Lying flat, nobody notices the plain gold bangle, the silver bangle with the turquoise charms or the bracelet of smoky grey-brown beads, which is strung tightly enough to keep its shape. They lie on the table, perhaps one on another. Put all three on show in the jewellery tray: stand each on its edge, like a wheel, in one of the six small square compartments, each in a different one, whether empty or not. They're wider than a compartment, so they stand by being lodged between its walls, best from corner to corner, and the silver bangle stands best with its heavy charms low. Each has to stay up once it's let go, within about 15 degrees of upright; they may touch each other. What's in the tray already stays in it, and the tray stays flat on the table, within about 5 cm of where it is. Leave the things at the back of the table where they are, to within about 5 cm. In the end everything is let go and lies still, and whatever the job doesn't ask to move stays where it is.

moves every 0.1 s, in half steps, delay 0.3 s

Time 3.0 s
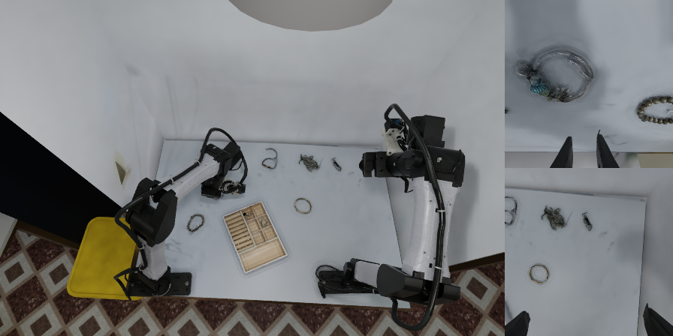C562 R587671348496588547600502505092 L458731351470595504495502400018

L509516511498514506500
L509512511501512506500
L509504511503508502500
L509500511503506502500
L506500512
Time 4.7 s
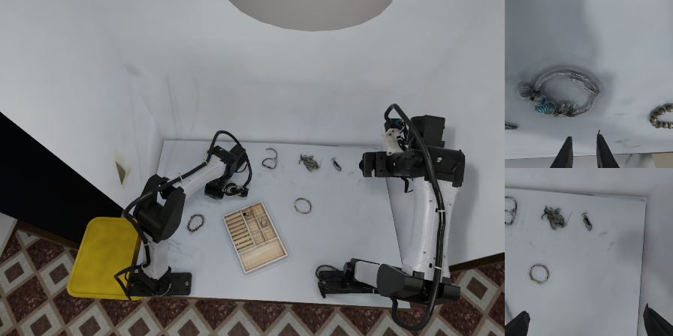C562 R587671348496588547600502505092 L460735353467594506485501401018

L487536476493496500500
L487534476493496500500
L488532475492496501500
L487530476492496501500
L489530478492496501500
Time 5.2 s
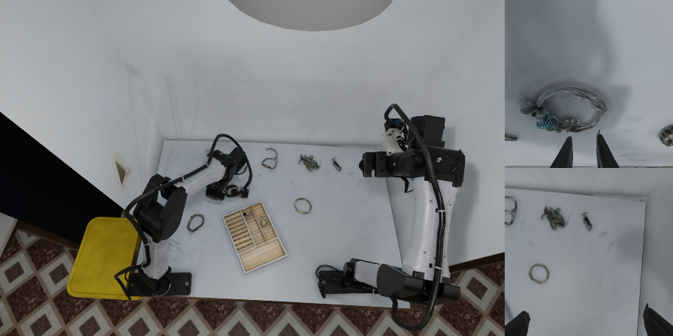C562 R587671348496588547600502505092 L460739354468594509485504401018

L491530479493496500500
L491528479493496500500
L491522479492496501500
L491518479492496501500
L489514480493496500500
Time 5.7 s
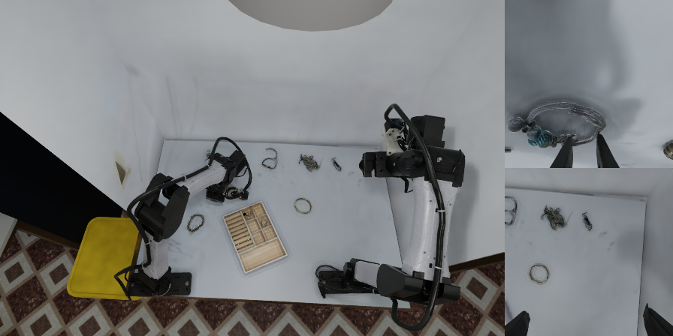C562 R587671348496588547600502505092 L460743353468594509485504401018

L491512481493496500500
L491512481493496500500
L491512481493496500500
L492510484494496501500
L493508485
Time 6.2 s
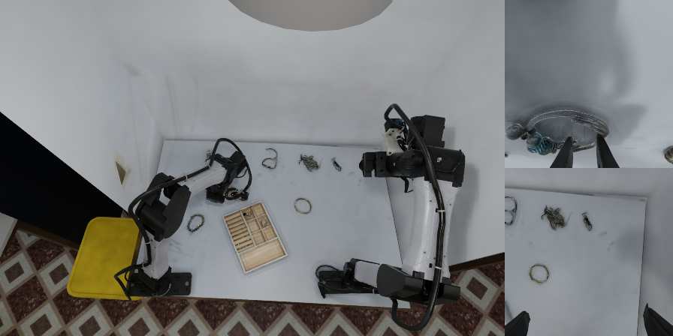C562 R587671348496588547600502505092 L460744353468594508485503401018

L493508485
L497496493
L502482501
L500478500497498498500
L503478502501500491500
L501482498501502491500
L497484493501502491500
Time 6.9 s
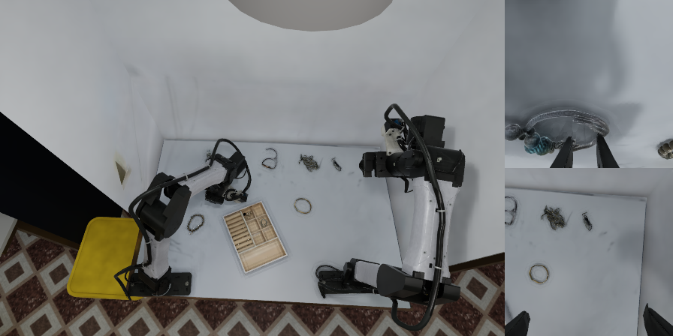C562 R587671348496588547600502505092 L459744352466594505485500401018

L494484488501504491500
L492484487503504492500
L493484490504502491500
L495482494503502492500
L497482498503500492500
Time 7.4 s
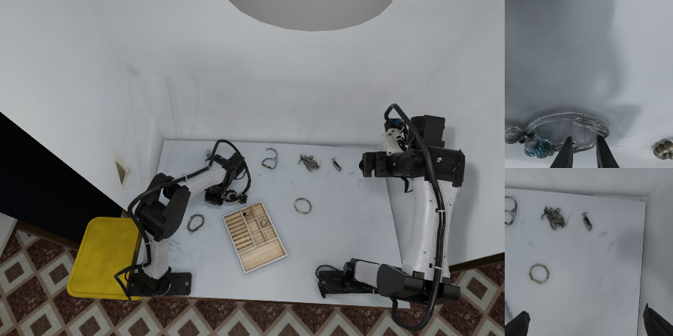C562 R587671348496588547600502505092 L459744350467594504484499401018

L498482499502500494500
L498482499502500494500
L498482499503500495500
L497482500503500495500
L499484502
L500490503
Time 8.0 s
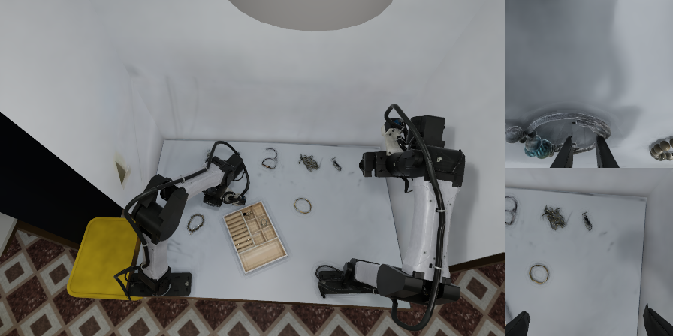C562 R587671348496588547600502505092 L458744349469595505483499402018

hold
hold
hold
L496496495
L494494491
